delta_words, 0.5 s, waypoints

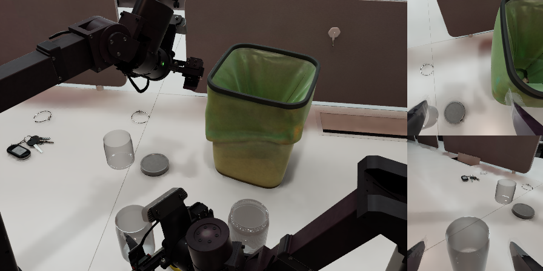R -98 562 425, -68 21 70, 72 1 70, 87. L -63 407 684, 28 63 72, 93 0 -36, 87. Camera 701, 0 64 77, 100 0 0

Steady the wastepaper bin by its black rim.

R left 2 up 4 near 1 tipright 1 open 1 L right 0 tipaway 0 open 1
